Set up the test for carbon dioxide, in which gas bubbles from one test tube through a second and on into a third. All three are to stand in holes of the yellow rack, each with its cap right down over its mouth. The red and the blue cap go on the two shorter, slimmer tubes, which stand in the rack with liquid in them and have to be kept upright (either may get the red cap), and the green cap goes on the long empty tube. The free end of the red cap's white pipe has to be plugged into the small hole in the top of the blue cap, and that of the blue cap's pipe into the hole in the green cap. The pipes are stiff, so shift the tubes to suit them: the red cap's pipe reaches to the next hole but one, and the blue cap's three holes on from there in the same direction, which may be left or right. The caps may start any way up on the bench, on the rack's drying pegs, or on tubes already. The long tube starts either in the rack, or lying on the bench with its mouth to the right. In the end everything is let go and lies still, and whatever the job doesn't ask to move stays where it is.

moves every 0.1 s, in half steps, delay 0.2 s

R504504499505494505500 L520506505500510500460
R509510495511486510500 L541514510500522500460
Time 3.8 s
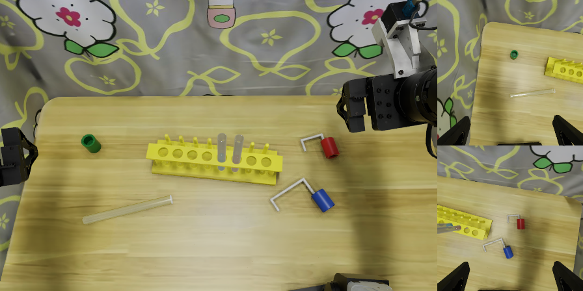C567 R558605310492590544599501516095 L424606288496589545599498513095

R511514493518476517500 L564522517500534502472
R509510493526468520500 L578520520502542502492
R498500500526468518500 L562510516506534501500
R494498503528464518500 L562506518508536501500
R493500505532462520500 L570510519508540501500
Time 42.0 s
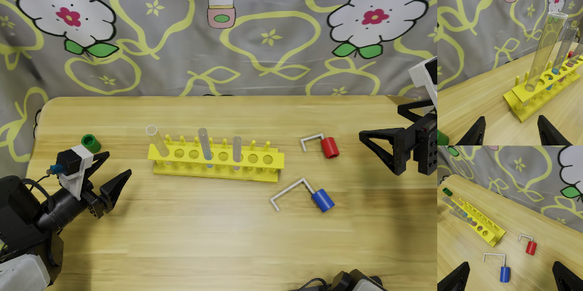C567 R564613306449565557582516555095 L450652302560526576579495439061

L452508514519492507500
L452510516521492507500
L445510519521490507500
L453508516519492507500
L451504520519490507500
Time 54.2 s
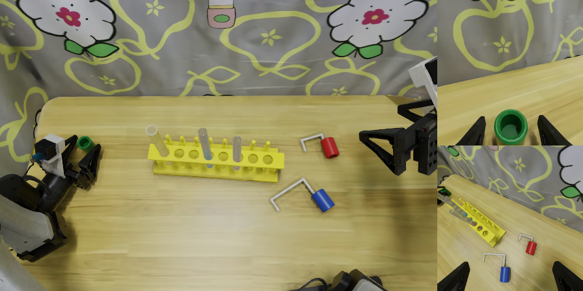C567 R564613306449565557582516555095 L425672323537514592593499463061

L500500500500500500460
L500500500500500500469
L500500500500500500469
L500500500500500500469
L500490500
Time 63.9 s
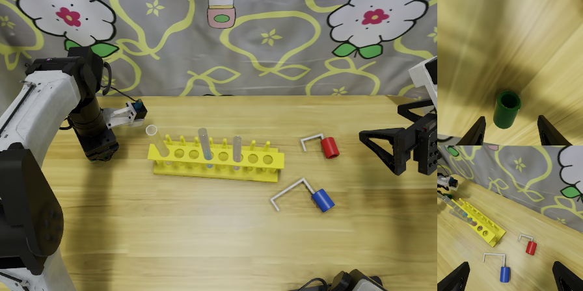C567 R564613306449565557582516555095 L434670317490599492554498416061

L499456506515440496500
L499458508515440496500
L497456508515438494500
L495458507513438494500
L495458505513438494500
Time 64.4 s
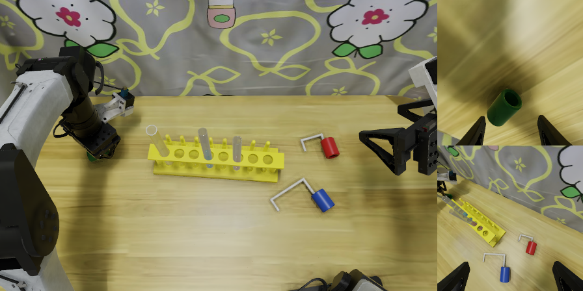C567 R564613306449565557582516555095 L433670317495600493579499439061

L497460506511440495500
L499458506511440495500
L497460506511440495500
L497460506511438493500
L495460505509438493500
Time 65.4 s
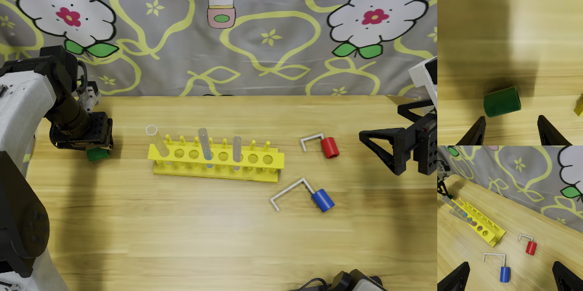C567 R564613306449565557582516555095 L433668316506600495600494504061

L494464501505440495500
L496466503505440495500
L496466503505440495500
L496466503505438495500
L495466505505438495500
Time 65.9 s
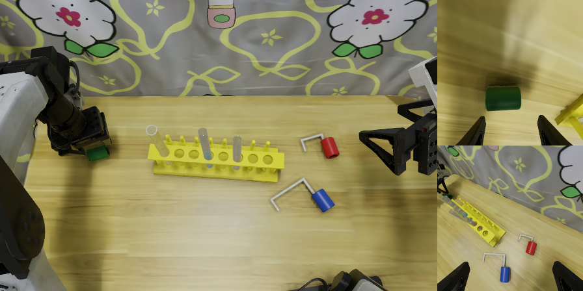C567 R564613306449565557582516555095 L433668316512599497592491538061

L493466507505440495500
L493466509505440495500
L493468507503440494500
L493468507503440494500
L493468507503440494500
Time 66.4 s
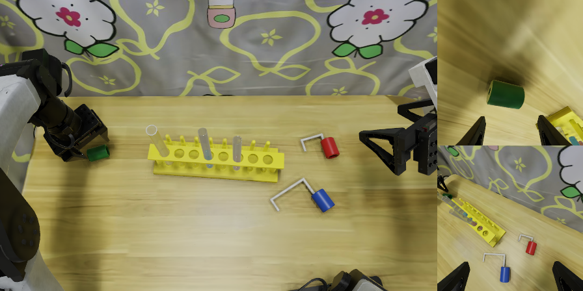C567 R564613306449565557582516555095 L433667315517599499573489567061

L493468505501440494500
L493466507501440492500
L493466507501440492500
L493468505499442492500
L493468505499442494500
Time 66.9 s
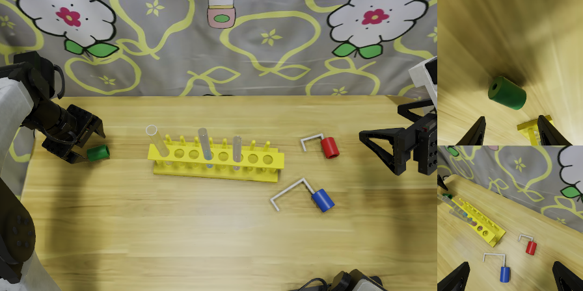C567 R564613306449565557582516555095 L432667316522598501545489589061

L495468505499442494500
L495468505497442494500
L493468505497440492500
L493468505497440492500
L491468505495440491500
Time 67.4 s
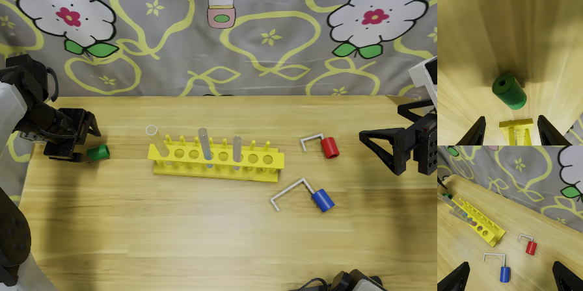C567 R564613306449565557582516555095 L432667316527596503513493599061

L493468505495442491500
L489472505497452494500
L486476502501462496500
L484478500501470496500
L486476500504480499500
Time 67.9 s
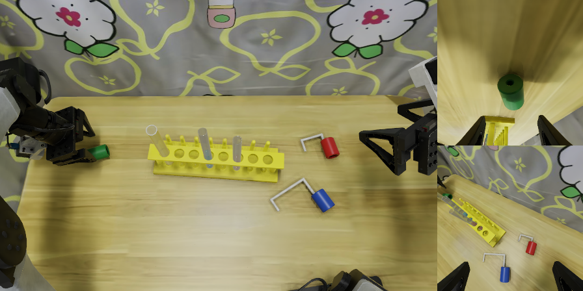C567 R564613306449565557582516555095 L432667316531595506481500598061

L490474503506486501500
L496474503506492503500
L496472503506494503500
L496470503506496503500
L496470503506496503500
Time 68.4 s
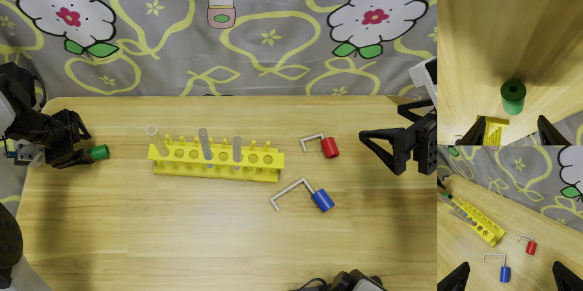C567 R564613306449565557582516555095 L430668315532594507472502596061

L496472503506498503500
L498482502
L498492500
hold
hold
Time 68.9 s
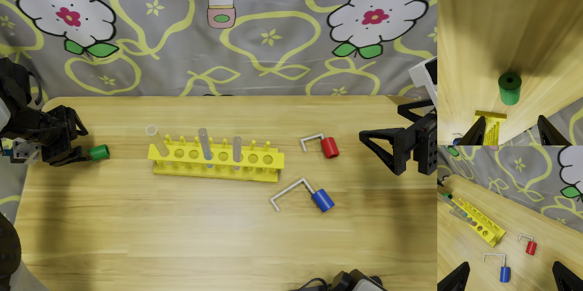C567 R564613306449565557582516555095 L430664316531594511470499596061

hold
hold
hold
hold
hold
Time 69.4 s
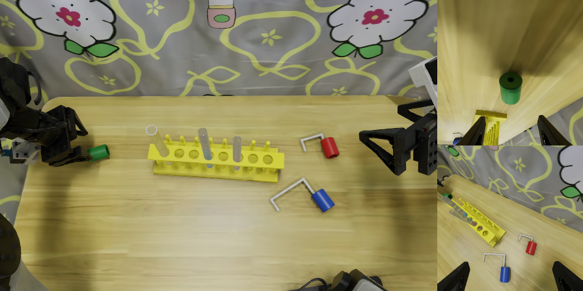C567 R564613306449565557582516555095 L430664316531594511470499595061

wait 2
L498512500
L496522497
L502538498498500500500
L506552501
L508552499
L512554502
L514554504
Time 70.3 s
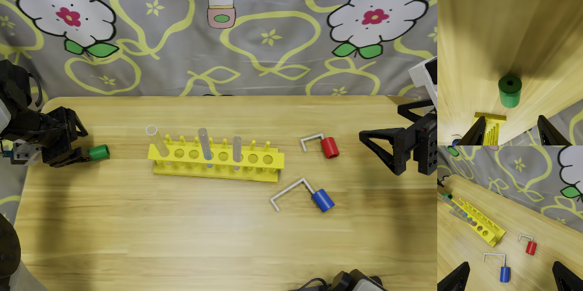C567 R564613306449565557582516555095 L430666316531594511470498595061

L514554502
L516550502
L516544500
L516540500
L516542500
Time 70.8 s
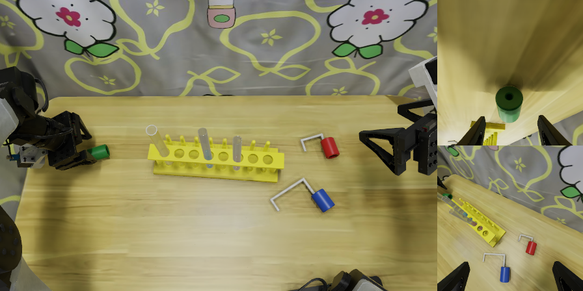C567 R564613306449565557582516555095 L430670317531594512469498595061

L516546498
L517546496494500499500
L515540496494500499500
L513532496
L513528496
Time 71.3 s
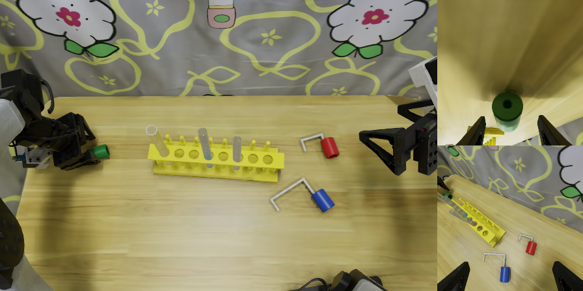C567 R564613306449565557582516555095 L431673317531594512469498595061

L511528493
L511528493494502497500
L511526493
L507516495
L504506499
